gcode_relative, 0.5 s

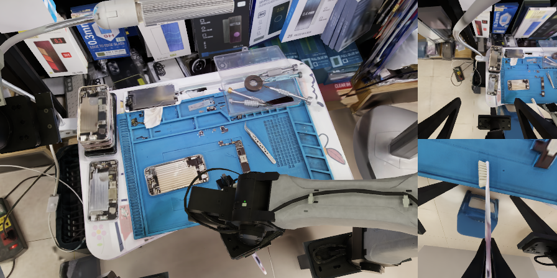R 60 -24 57, -17 -1 -99, 22 -97 -3, 8. L 271 292 309, 47 -1 -88, 0 -100 2, 92. Camera 8 65 780, 36 -7 -93, -20 -98 0

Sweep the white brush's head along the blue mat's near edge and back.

T1 G91 G1 X-0.1 Y-16.8 Z-2.7 A0.0 B-0.2 C-0.1 S0.0
